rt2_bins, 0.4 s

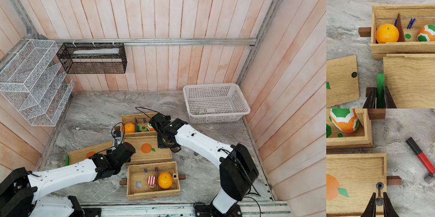R 286 -96 124, 34 1 -94, 4 -100 0, 11. L 274 130 99, 76 4 -65, 5 -100 0, 11. Camera -119 -62 882, 63 -1 -77, -2 -100 0

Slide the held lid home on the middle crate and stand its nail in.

0 129 128 123 125 131 128 243 128 128 128 128 128 128 243
